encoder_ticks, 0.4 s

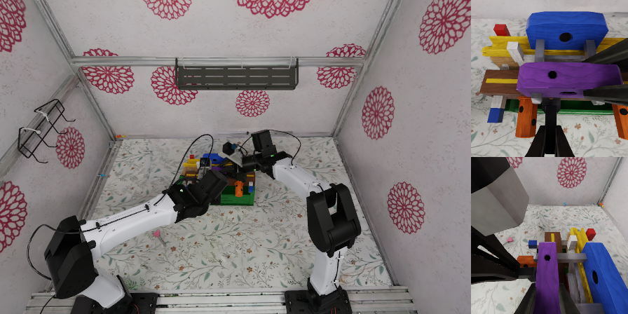R joints 22 108 82 -17 -58 -39, 378 2 215, 5 93 -36, 100 -4 3, 22. L joints -51 93 72 -34 -33 -39, 327 44 184, 73 -3 -68, -4 -100 0, 12. Camera -117 -51 881, 64 0 -77, -1 -100 -1
2296,3276,2981,1851,1393,1601,22,1471,3107,2867,1661,1676,1610,12

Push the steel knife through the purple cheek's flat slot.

2296,3276,2981,1851,1393,1599,0,1487,3117,2878,1690,1674,1625,9
